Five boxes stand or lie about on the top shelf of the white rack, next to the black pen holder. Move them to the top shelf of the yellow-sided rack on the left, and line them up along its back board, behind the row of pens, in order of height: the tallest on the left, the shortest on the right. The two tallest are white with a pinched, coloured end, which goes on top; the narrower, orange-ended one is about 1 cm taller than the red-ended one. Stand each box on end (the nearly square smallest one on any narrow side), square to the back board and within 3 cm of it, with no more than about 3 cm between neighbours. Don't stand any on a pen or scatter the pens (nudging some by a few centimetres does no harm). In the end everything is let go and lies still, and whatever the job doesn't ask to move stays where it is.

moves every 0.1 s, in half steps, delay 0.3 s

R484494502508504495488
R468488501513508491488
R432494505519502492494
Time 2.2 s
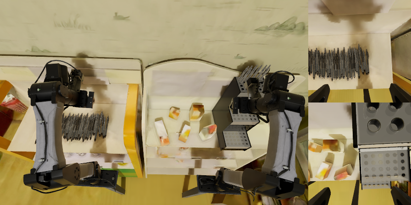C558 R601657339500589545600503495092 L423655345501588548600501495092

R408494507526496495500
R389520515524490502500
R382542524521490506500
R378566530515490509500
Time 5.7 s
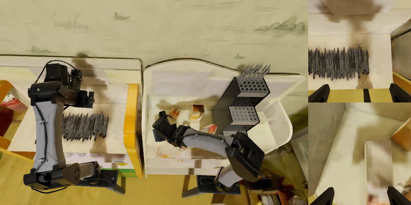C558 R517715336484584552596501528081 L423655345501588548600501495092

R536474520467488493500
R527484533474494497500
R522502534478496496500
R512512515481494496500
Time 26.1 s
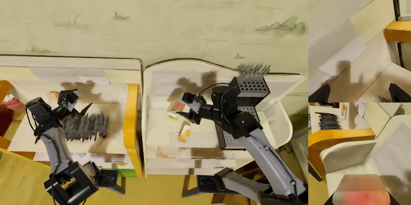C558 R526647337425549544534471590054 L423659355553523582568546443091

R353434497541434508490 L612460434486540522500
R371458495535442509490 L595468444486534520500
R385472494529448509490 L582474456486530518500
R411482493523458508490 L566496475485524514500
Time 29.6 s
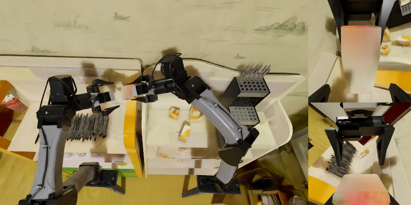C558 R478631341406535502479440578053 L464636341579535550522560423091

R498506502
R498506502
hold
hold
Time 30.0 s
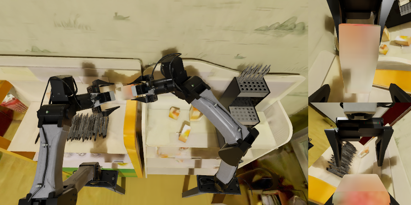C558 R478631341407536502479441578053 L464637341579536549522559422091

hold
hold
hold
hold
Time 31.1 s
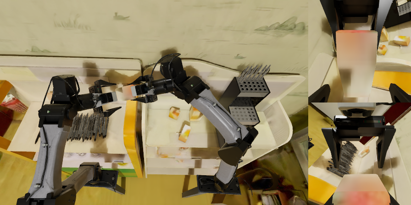C558 R477632341407536502479441578053 L466637340579538548519559422091

L522518540502490498500
L514516537502490498500
L509512533502490498500
L505506526504492498460
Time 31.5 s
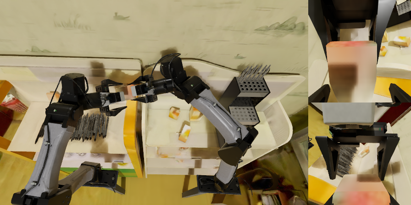C558 R477632341407536502479441578053 L472638342579539547517560422091

L502506520502494498460
L500506518502494496460
R500496502 L501508514500496496460
R500496504 L501508514500496496460
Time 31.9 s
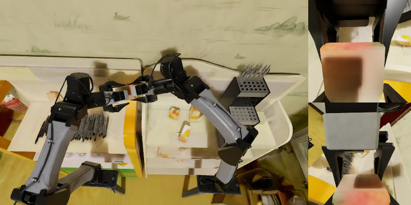C558 R477632341407536502479441578053 L474639344577540549519560422064

R500496502 L501508514500496496460
R500496502 L501508514500496496460
R500496502 L501508514
R498496502502502502537 L501506512
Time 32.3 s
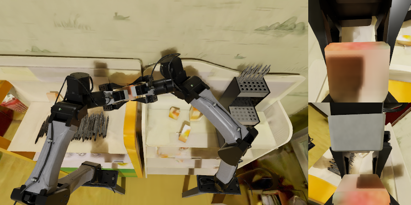C558 R477632340407537501478442578053 L474639345577540550519561423054

R498492500502500502537 L499502510
R498490498502500504529 L499500508
R500496498 L500490504
R500502500 L500486502508502499490
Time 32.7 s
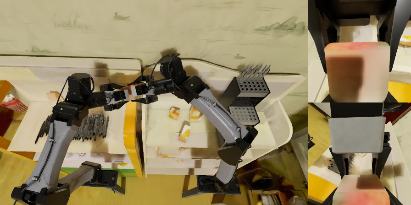C558 R478633341407537502478441578074 L474640346577539550520559422054

R500506498 L502484502508502499490
R532504503494508499500 L502486500508502499490
R567500509490516497500 L502484500508502499490
R592502533482540500500 L484470504517500486490
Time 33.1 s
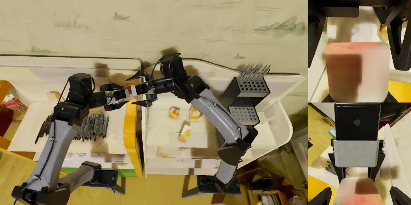C558 R477631341407535502479440577089 L474642346576541551522558421054

R606494556478562504500 L467456507524496476490
R598512554474574505500 L437468516525488469490
R582532552470576505500 L420472522529484467490
R579558546464576504500 L407494532525478465490
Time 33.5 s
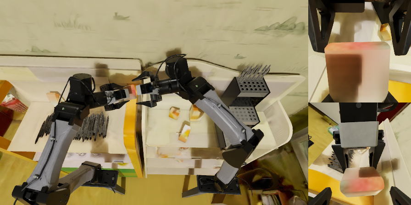C558 R484633343407537508485444581089 L473643348576539552524557422054

R583570550464576504500 L397514539521476466490
R597574544464578506500 L389528539515474468490
R607568540469578507500 L387530538515472470490
R620566534473580511500 L387530532515472472490
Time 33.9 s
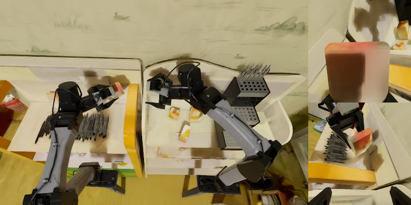C558 R496639347413540530511457590089 L456649354570527566547553429054

R628566531475582513500 L382536528513470473490
R634576531477584512500 L373538521514470475490
R636580531477586512500 L369534515514468477490
R636590531477586510500 L362534512514466478490
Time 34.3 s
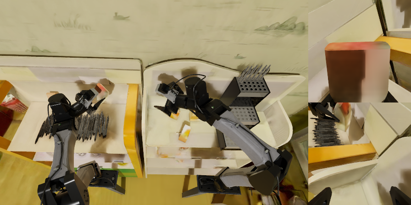C558 R510653349426547548540473588089 L435663361556518581571540442054

R638596530477588510500 L361532512514464480490
R637598526479588510500 L359538516512460479490
R637598520479588508500 L358542522510456479490
R636590510481586508500 L366546532508454479490
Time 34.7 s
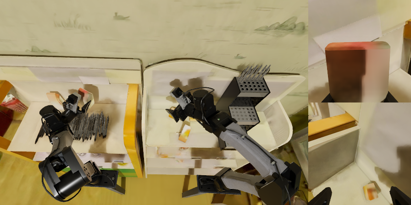C558 R527668351445554564569486571089 L412678364538513592589523460054

R637584502483586508500 L373548539504452481490
R630576497485582508500 L394538545505462489490
R624570492487578507500 L407524552508470499490
R610564497491568507500 L425510550511482507490
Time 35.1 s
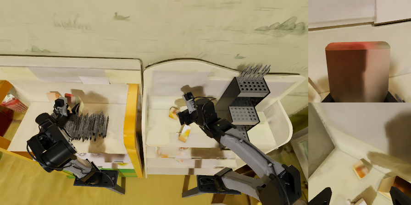C558 R544684352469563571590496543089 L392694367519514597598503481054

R599562502492558505500 L442510544509492509490
R581562508494544499500 L463494532509496511490
R566568513491534495500 L474480521509498513490
R551558507493524493500 L481470514512498515490
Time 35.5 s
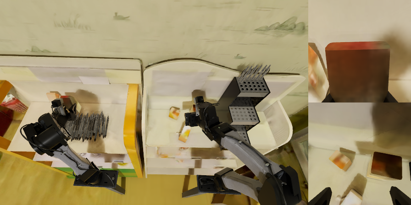C558 R558695352488569571599503513089 L381706373507517598600493495053

R540540500497520494500 L481468512512500515490
R534520495501516494500 L481470512511500513490
R532514495501516494500 L483472512509500513490
R533518493499514494500 L483472512509500513490
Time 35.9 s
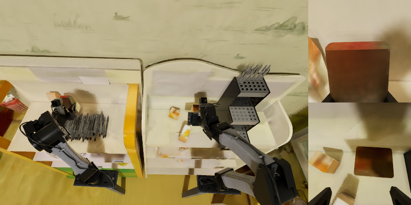C558 R564702354496573569600504502089 L379708374505518598600493496053

R533518491499514494500 L485474512509500513490
R533518491499514494500 L483474512509500513490
R531518491499514494500 L483474512509500513490
R531518491499514494500 L483474510509500513490
R533518491499514494500 L483474510509500513490
R533518491499514494500 L483474512509500513490
R533520491499514494500 L485474512509500513490
R533520491499514494500 L485474512509500513490
R533520489497514494500 L483474512509500513490
R533520489497514492500 L483474510509500511490
R533520489497514492500 L483474510509500511490
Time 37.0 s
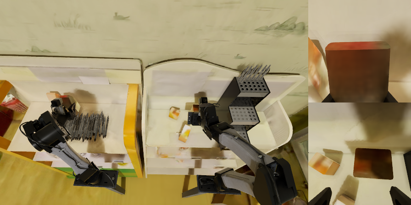C558 R564702355496571570600504502089 L379707374505517598600493496053

R533520489497514492500 L485474512509500511490
R533520489497514492500 L485474512509500513490
R533520489497514494500 L485474512509500513490
R529518489497512494500 L483476510507500513490
R521510494500508496500 L483476510507500513490
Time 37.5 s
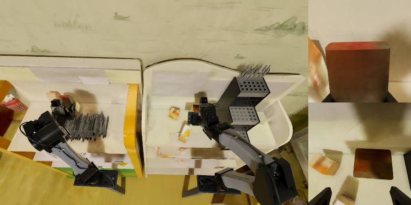C558 R564702355496571570600504501089 L379707374505517598600493496053

R514504497502506498500 L483476510507500513490
R512504497502506498500 L485476512507500511490
R512504497 L485476512507500511490
R512502497 L489480509507500511490
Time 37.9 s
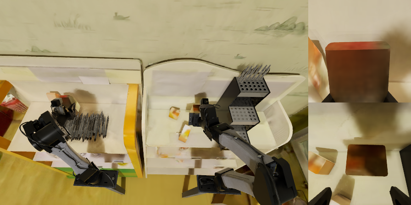C558 R567704354500572569600502498089 L379707374505517598600493496053

R510502497 L488484505505500510490
R510502497 L488484505505500510490
R507506511502502500500 L485482514508500517490
R505510528504500500500 L482480524510502523490
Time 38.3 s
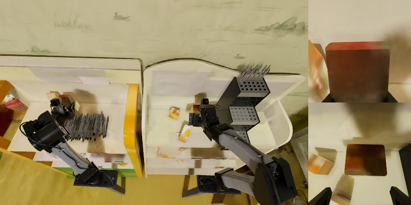C558 R567704354500572569600502497089 L378706375505516599600494496053

R506522542 L479490526508502523490
R503528550 L478498524508500521490
R499522548506496501500 L486506518506500519490
R495514549508494501500 L491508513506500518490
R494502541510494503500 L493502511508500515490
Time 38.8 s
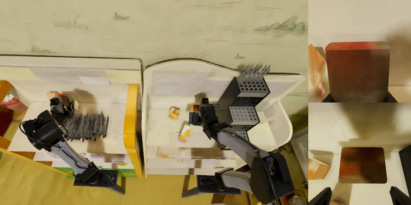C558 R568707357502573568600502495089 L376706377505515599600498496053

R493498535510494503500 L491496509508500515490
R493490527508496501460 L491490509508500515490
R494488521506496501460 L491490509507500513490
R496490517504496502460 L493490509507500513522
